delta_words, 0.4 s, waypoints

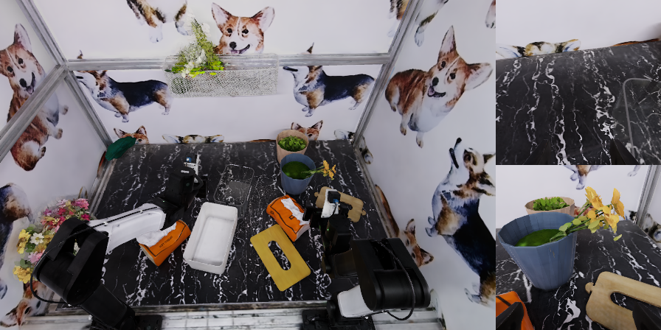R 250 767 482, 3 20 98, 100 4 -3, 93. L -179 719 558, 12 46 88, 99 1 -14, 51. Camera 882, -1 76 65, 100 1 0

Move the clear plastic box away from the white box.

L right 170 down 13 near 23 tipnear 17 cw 5 tipleft 6 close 1
